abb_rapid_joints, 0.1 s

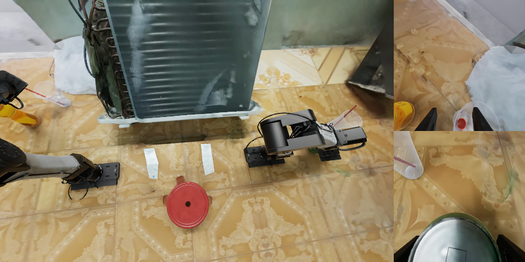R joints -91 52 19 -13 0 0, -6 -656 73, -2 -69 -72, -100 3 0, 95. L joints 35 83 57 -14 1 -16, 349 626 173, 64 42 -64, 68 -70 21, 43. Camera -82 7 696, 32 -11 -94, -12 -99 7
T_ROB_R: MoveAbsJ [-91.2,52.2,19.4,-13.4,0.4,0.1], vmax, fine, tool0;
T_ROB_R: g_MoveTo 94.6;
T_ROB_L: MoveAbsJ [34.6,83.0,56.9,-14.0,0.9,-15.8], vmax, fine, tool0;
T_ROB_L: g_MoveTo 43.2;

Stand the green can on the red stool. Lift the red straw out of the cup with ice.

T_ROB_R: MoveAbsJ [-91.2,53.1,19.5,-12.4,-0.2,-0.7], vmax, fine, tool0;
T_ROB_L: MoveAbsJ [34.3,83.3,57.3,-13.2,1.4,-15.3], vmax, fine, tool0;
T_ROB_L: g_MoveTo 42.0;
